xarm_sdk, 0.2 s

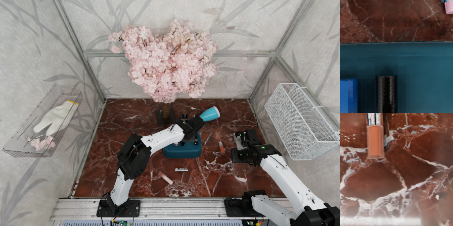R 219 -284 115, 35 0 -94, 0 -100 0, 38. L 342 -18 110, 46 -1 -89, -2 -100 0, 29. Camera -117 60 889, 63 0 -77, 0 -100 0
right.set_servo_cartesian([219.5, -284.0, 115.2, 179.8, -20.4, 0.3])
right.set_gripper_position(339)
left.set_servo_cartesian([342.0, -18.3, 110.3, 179.8, -27.3, -1.0])
left.set_gripper_position(256)

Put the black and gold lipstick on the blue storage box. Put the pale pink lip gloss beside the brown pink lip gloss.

right.set_servo_cartesian([210.4, -243.0, 113.3, 180.3, -18.2, 5.8])
right.set_gripper_position(341)
left.set_servo_cartesian([323.1, 15.5, 129.5, 185.7, -20.2, -11.9])
left.set_gripper_position(252)
